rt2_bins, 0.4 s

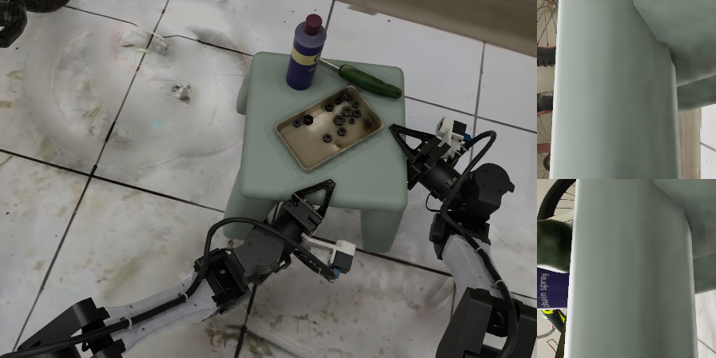R 446 -303 247, 73 68 0, -1 1 -100, 46. L 339 -173 249, 71 -70 -3, -2 2 -100, 46. Camera 29 -3 1071, 38 -8 -92, -3 -100 8

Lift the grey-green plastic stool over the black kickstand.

0 131 91 127 128 131 126 254 132 92 128 127 129 125 253
